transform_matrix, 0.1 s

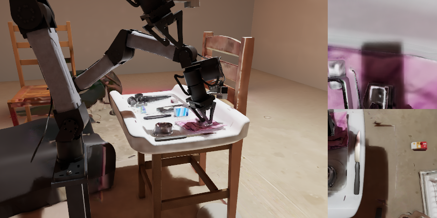R 272 -268 323, 48 0 -88, 0 -100 -1, 92. L 464 -88 40, 32 -4 -95, 14 -99 9, 36. Camera 56 -914 345, 27 92 -28, 96 -29 -1
right matrix: 0.876 -0.001 0.483 0.272 -0.003 -1.000 0.004 -0.268 0.483 -0.005 -0.876 0.323; gripper: 0.092
left matrix: 0.939 0.136 0.317 0.464 0.158 -0.987 -0.042 -0.088 0.307 0.090 -0.948 0.040; gripper: 0.036

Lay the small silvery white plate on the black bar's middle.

right matrix: 0.875 -0.001 0.483 0.272 -0.003 -1.000 0.004 -0.268 0.483 -0.005 -0.875 0.323
left matrix: 0.933 0.136 0.332 0.470 0.163 -0.985 -0.052 -0.084 0.320 0.103 -0.942 0.036; gripper: 0.035
